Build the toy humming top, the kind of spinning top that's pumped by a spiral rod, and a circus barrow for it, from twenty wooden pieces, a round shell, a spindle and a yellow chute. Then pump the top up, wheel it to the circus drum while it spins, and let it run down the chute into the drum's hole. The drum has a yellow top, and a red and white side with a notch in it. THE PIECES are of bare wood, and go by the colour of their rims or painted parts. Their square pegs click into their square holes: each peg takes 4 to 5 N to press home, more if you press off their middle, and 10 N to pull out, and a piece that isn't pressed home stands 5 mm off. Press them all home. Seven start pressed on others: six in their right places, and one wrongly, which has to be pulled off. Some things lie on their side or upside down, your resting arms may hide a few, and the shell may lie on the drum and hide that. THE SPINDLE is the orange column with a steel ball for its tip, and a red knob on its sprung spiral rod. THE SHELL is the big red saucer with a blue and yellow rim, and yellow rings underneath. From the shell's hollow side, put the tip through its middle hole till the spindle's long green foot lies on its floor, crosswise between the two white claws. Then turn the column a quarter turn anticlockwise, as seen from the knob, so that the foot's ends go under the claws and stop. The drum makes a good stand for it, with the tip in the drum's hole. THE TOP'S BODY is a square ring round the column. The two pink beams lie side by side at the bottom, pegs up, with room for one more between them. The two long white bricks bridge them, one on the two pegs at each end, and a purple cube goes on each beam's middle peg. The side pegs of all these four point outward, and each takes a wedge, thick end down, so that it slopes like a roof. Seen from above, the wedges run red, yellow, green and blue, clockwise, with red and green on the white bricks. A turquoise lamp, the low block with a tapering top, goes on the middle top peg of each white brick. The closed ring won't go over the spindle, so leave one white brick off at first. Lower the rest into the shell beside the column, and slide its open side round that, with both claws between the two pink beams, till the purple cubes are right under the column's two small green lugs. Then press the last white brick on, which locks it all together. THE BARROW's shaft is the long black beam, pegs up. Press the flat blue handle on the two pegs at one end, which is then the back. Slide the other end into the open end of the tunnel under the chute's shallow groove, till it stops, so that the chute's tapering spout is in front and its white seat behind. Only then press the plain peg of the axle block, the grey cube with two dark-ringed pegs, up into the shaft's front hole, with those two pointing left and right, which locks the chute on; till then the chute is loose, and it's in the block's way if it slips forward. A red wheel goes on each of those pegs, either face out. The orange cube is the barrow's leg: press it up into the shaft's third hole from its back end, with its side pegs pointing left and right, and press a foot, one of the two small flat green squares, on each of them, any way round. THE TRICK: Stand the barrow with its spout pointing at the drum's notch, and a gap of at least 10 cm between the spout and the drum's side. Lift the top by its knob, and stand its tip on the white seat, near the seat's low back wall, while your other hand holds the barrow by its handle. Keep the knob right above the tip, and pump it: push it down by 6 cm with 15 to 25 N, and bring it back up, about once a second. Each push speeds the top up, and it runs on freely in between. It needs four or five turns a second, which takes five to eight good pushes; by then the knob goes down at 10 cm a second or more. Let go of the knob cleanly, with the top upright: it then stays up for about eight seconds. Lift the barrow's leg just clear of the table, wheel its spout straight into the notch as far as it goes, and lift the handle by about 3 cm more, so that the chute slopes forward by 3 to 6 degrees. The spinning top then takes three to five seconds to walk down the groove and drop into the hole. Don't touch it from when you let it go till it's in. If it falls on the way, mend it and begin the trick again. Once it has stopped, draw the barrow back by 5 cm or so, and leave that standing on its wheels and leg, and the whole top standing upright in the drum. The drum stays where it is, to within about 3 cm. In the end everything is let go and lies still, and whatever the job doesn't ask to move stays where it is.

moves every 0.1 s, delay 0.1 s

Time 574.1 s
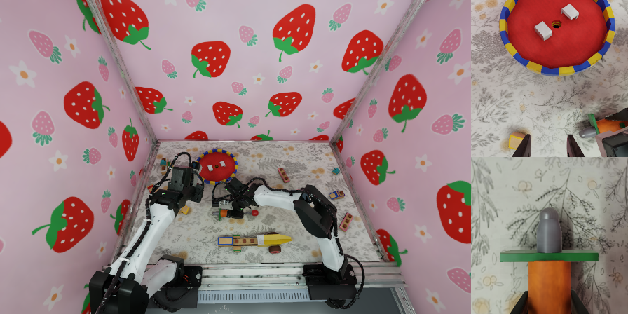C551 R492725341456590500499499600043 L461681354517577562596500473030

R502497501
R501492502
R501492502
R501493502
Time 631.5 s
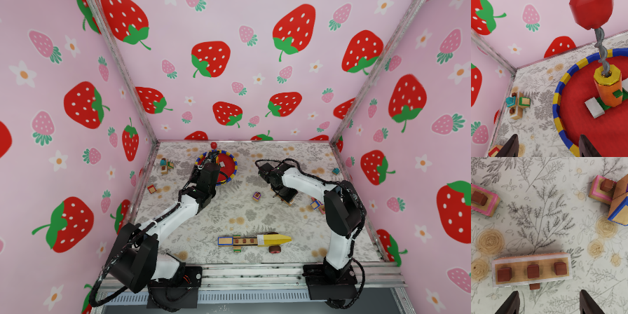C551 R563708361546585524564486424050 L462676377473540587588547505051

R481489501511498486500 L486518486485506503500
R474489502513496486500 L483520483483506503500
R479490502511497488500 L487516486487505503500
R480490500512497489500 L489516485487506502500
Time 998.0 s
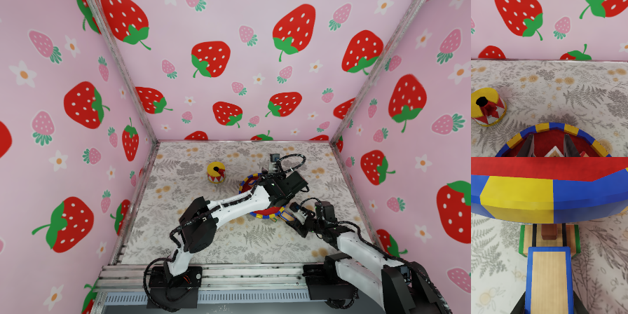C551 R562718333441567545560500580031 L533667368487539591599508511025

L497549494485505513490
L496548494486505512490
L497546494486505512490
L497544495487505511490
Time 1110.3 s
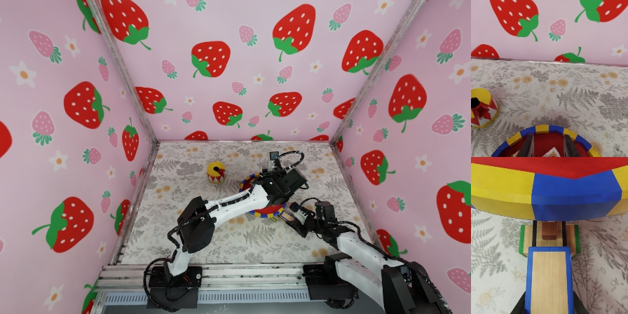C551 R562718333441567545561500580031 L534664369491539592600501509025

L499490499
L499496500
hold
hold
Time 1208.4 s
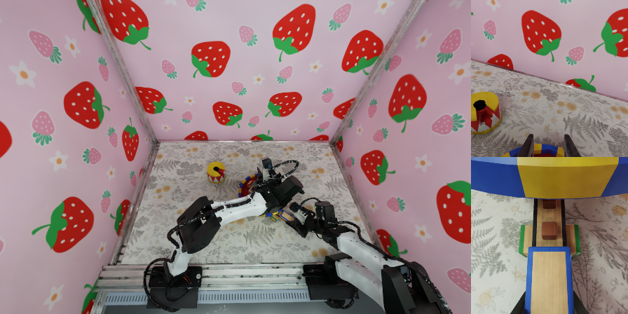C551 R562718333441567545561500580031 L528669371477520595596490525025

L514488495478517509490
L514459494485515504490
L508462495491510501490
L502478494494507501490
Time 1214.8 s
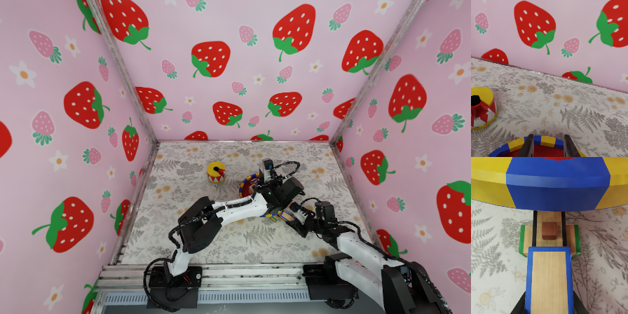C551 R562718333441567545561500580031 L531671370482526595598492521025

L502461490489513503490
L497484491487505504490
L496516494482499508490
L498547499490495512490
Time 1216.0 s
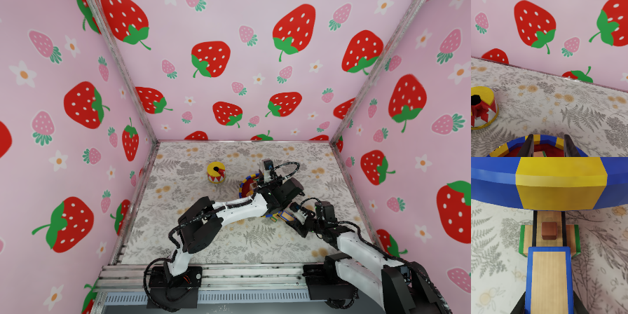C551 R562718333441567545561500580031 L531672370484529594598495519025

L502461490489513503490
L497485491487505504490
L497515495482499507490
L498547499491495512490
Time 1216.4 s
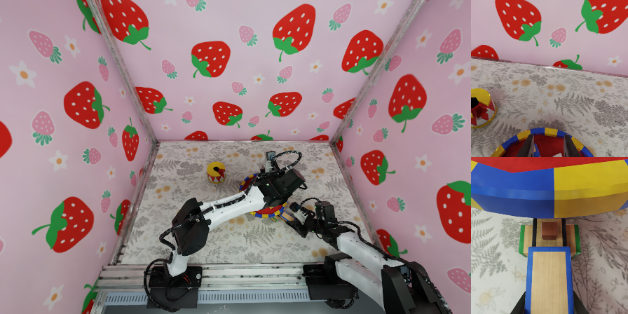C551 R562718333441567545561500580031 L533660368492539592599494511025

L496568502502493516490
L493573500509493514490
L495581499510495513490
L500576497503499514490
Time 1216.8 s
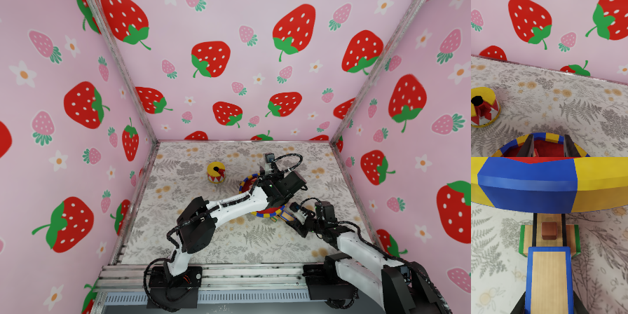C551 R562718333441567545561500580031 L530666370481526595597490522025

L503570496496503515490
L505542497485509515490
L505512499479514513490
L507483498481514509490
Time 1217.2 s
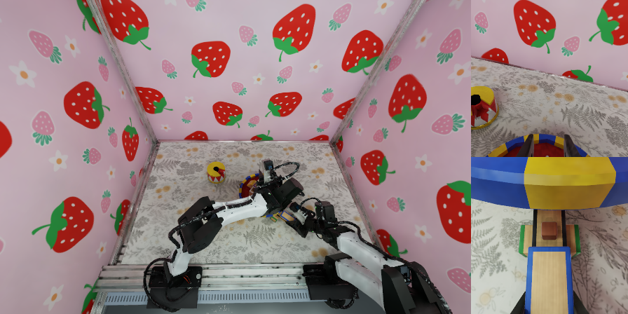C551 R562718333441567545561500580031 L531673370484529594598495518025

L509456497488512504490
L503465496493508503490
L499485495495505505490
L497505496495503507490
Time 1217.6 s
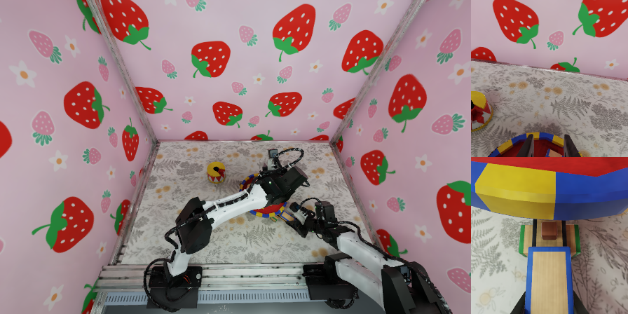C551 R562718333441567545561500580031 L534660370493537593599495510025

L498507499497502506490
L499505500498502504490
L499504500499501504490
L499504500499501503490
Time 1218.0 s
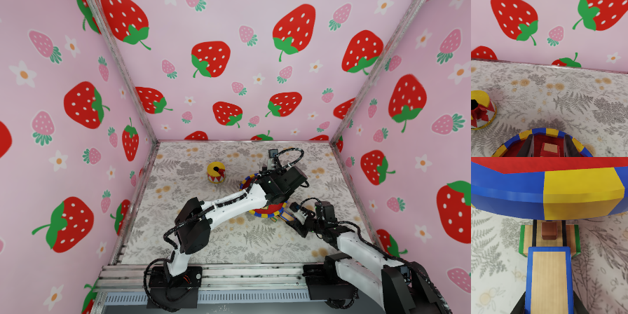C551 R562718333441567545561500580031 L534661369493538592600497509025

L499503500
L499503500
L499503500
L499503500
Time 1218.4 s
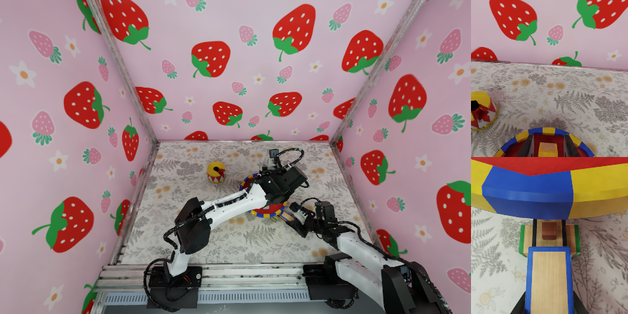C551 R562718333441567545561500580031 L534661369493538592600499508025

L499503500
L499503500
L499503500
L499502500
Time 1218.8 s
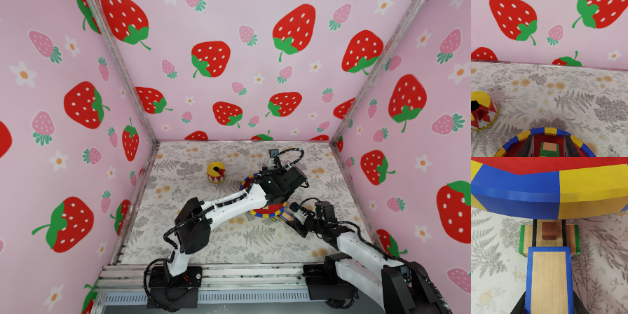C551 R562718333441567545561500580031 L534661369493538592600500508025

hold
hold
hold
hold
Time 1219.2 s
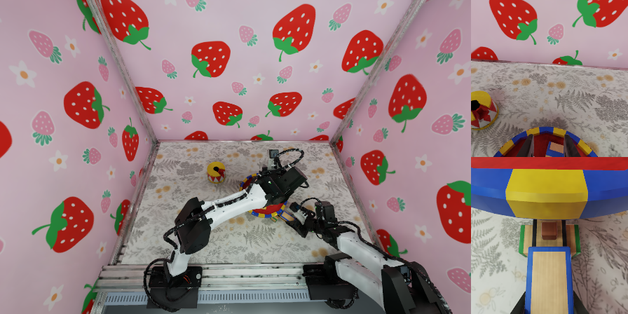C551 R562718333441567545561500580031 L534661369493539592600500508025

hold
hold
L497515498494496501490
L494530495487493503490
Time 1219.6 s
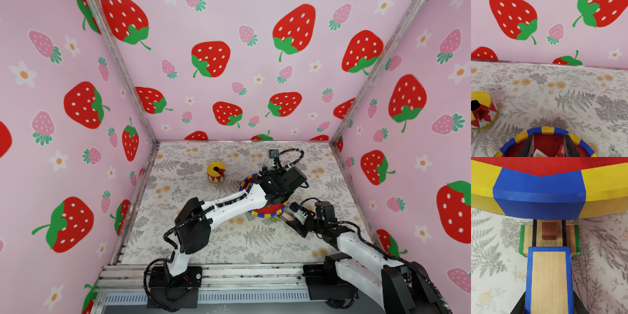C551 R562718333441567545561500580031 L533662369492539592600500509025

L495542497496492505490
L498553501506492508490
L498558500512494508490
L502564499512496507490
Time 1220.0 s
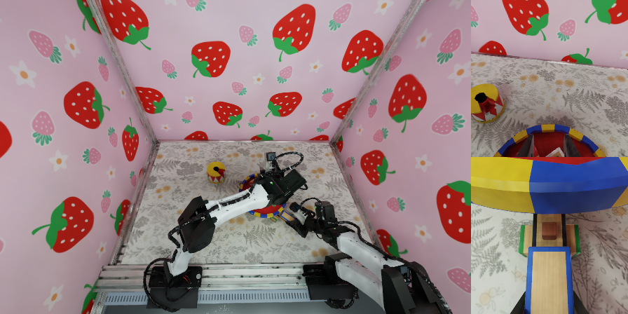C551 R562718333441567545561500580031 L529666370482533593598498520025

L507540499499504506490
L512516500487512505490
L514491495485515503490
L512463490490514499490
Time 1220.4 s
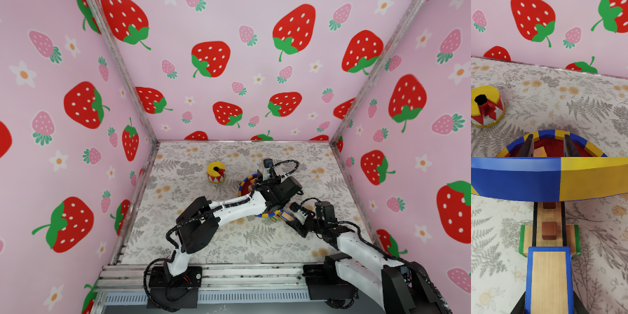C551 R562718333441567545561500580031 L530672370485534593599501516025

L508477492489506499490
L505500494484499501490
L504529498493495506490
L502555500503494511490
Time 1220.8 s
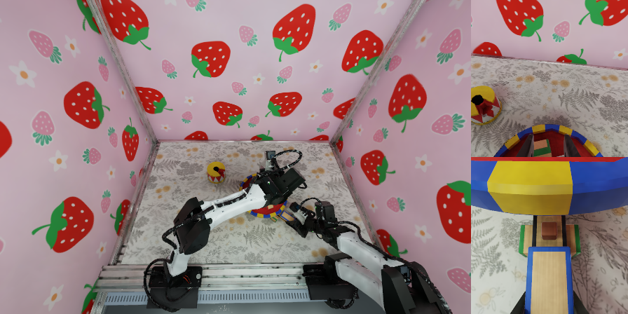C551 R562718333441567545561500580031 L532663369490540591599498512025

L498570499510494511490
L501577498510496510490
L507571496503501510490
L513543496489509510490
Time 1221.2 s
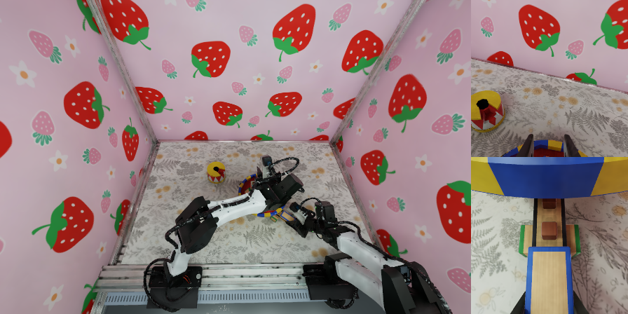C551 R562718333441567545561500580031 L527668371477522595596490526025

L515515497479515510490
L515489493481517507490
L512462489488515501490
L506483490487506502490
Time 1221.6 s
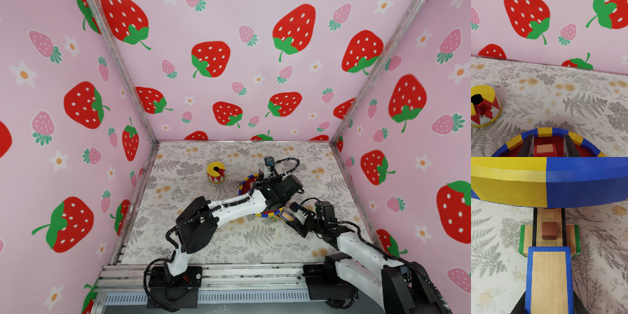C551 R562718333441567545561500580031 L531669370488535593599499513025

L504506494483499504490
L504532498493496507490
L502559500502494511490
L498571498509495511490
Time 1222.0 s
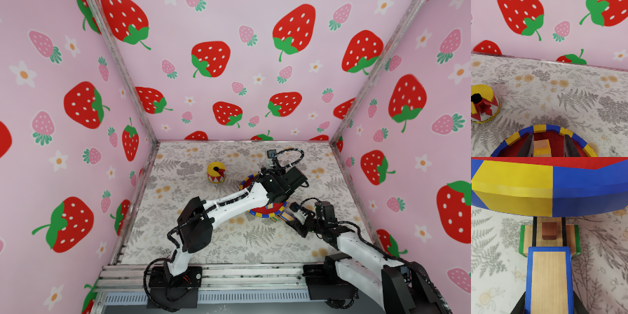C551 R562718333441567545561500580031 L531664370486537592599497516025

L501578497509497510490
L507573496502501511490
L513544496489509511490
L516515497479515510490
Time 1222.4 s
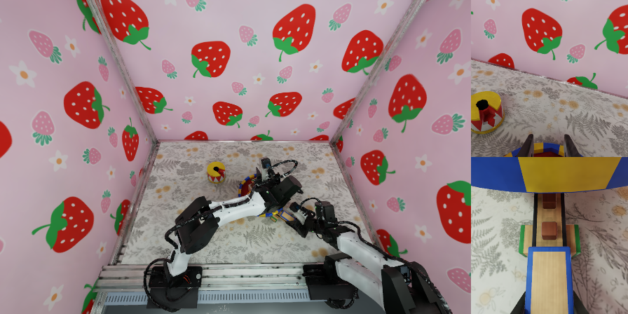C551 R562718333441567545561500580031 L527669371477522595596491525025

L514489492481517507490
L512461489488514501490
L506482490487506501490
L504506494483499503490
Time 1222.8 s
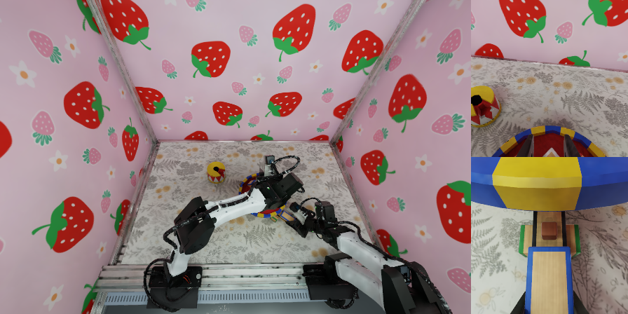C551 R562718333441567545561500580031 L531665369489537592599499512025

L503533497492496507490
L501559500502494512490
L498571499509495512490
L501578497510497510490
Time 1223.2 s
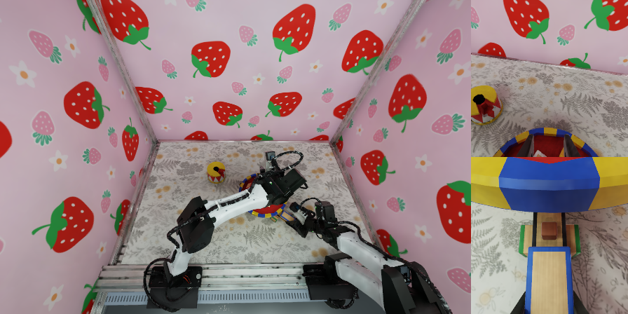C551 R562718333441567545561500580031 L530665370484534593598496519025

L507572496502501510490
L513543496489509510490
L516514498479515510490
L515487493481517506490
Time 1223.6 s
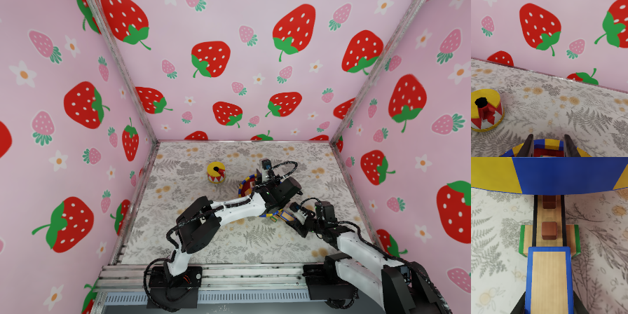C551 R562718333441567545561500580031 L529672370481528594598497520025

L512459489489514500490
L506481490487506501490
L504507493482500504490
L504533497492496507490
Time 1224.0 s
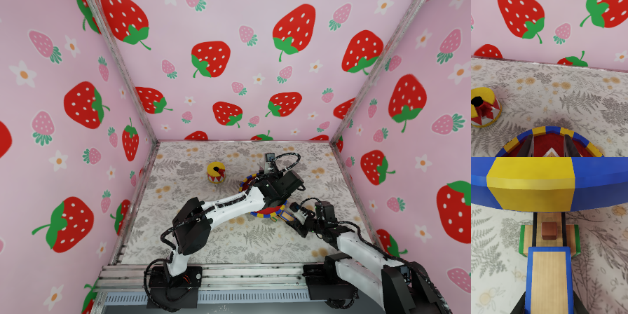C551 R562718333441567545561500580031 L531663369490538592599498512025

L502559499502494512490
L498571499509494512490
L501578498510497510490
L507572496502501510490
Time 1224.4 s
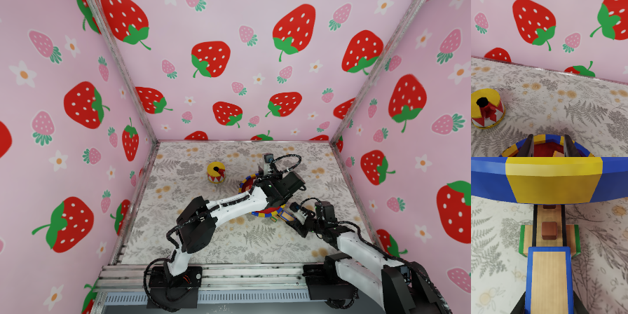C551 R562718333441567545561500580031 L528666371478525594597492524025

L512543496490509510490
L516513497479516509490
L515487492481517506490
L512457488489514500490
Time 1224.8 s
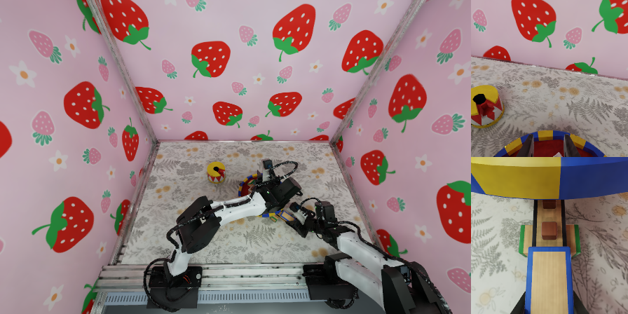C551 R562718333441567545561500580031 L530672370485533593599499516025

L506477490487506500490
L504504493483499503490
L504532497492496507490
L502559500503494511490
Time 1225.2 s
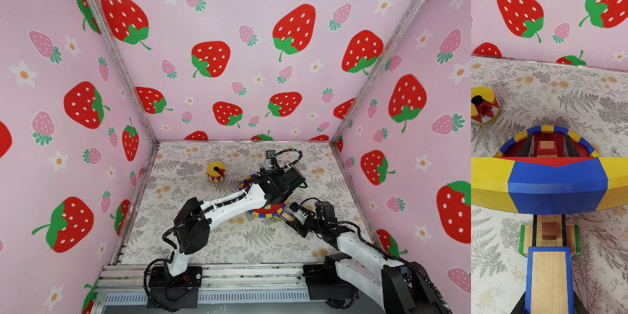C551 R562718333441567545561500580031 L532662369489541591599497513025

L498572498509495512490
L501578497510497510490
L508572496502501511490
L513542496490509510490
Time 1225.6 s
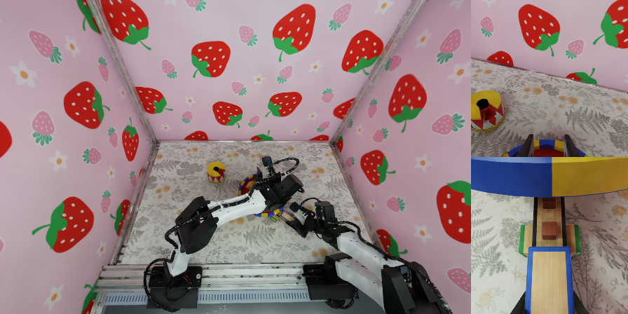C551 R562718333441567545561500580031 L527668371477522595596491525025

L516513498479515509490
L517484496481516506490
L518453496488514501490
L511461496493509500490
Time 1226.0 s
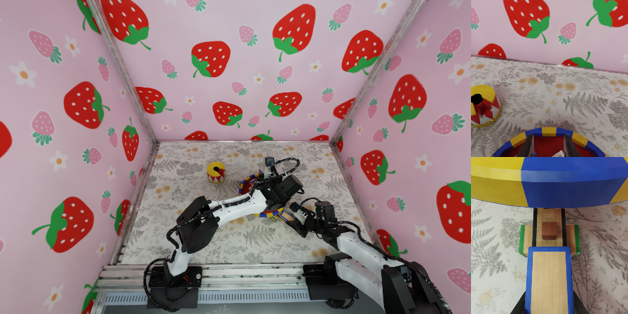C551 R562718333441567545561500580031 L532667370488535593599498514025

L506477495496506501490
L502492496497504502490
L502497497498502502490
L503496498
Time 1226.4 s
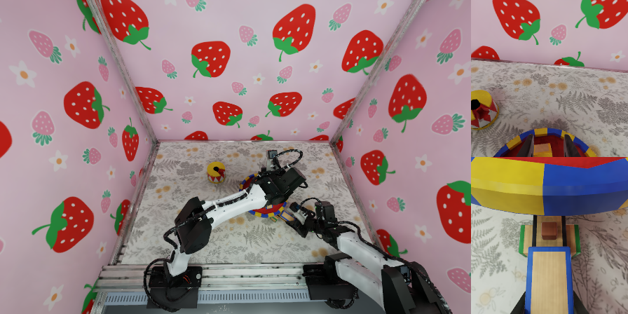C551 R562718333441567545561500580031 L533663370491538592600499510025

L503494498
L504494499
L504496499
L503499499
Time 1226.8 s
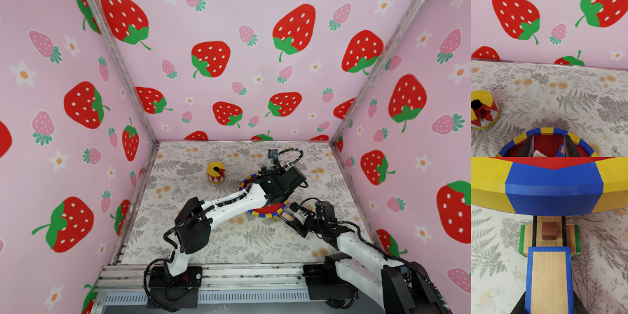C551 R562718333441567545561500580031 L533662369491539592600500510025

L502500500
hold
hold
hold
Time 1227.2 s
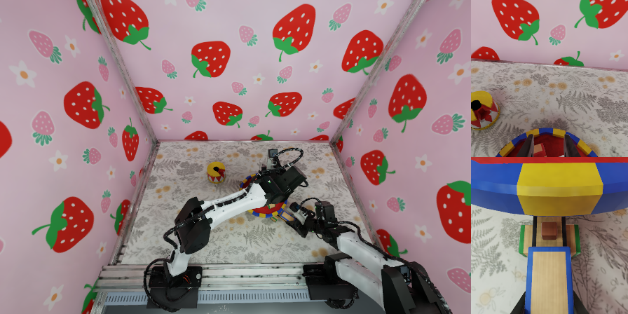C551 R562718333441567545561500580031 L533661370492538592600499509025

hold
L497516496493496502490
L494531492487492504490
L495545497495491506490
